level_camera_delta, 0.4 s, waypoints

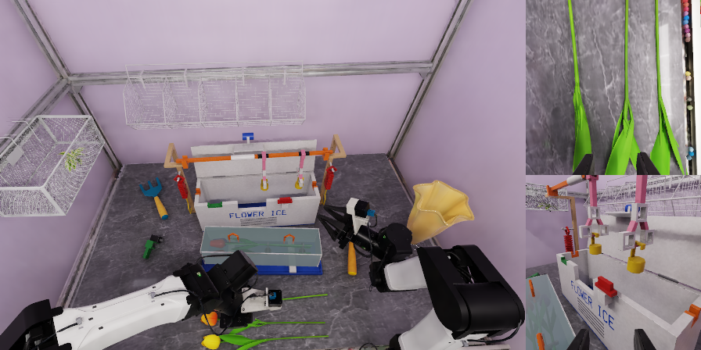R 166 622 415, -81 -9 58, 58 0 81, 35. L -37 734 196, 40 91 4, 0 4 -100, 33. Camera 809, -1 74 67, 100 1 0

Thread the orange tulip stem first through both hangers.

R500500500500500500501 L496504491496500500499
